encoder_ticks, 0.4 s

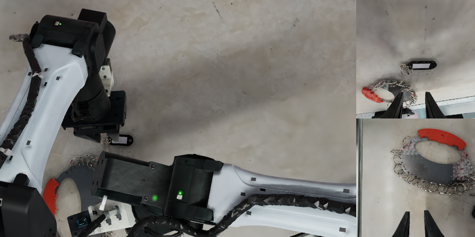R joints 59 106 74 -34 -13 -28, 182 85 85, -1 45 -89, 100 0 -1, 20. L joints -30 138 119 -90 9 -12, 326 86 58, -34 2 -94, -27 -96 8, 30. Camera 142 7 773, 23 -7 -97, -32 -95 -1
2724,3254,2887,1663,1897,1735,20,1709,3613,3406,1027,2146,1911,30

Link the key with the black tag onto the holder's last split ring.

2724,3254,2887,1663,1897,1735,21,1721,3610,3353,1086,2140,1925,30
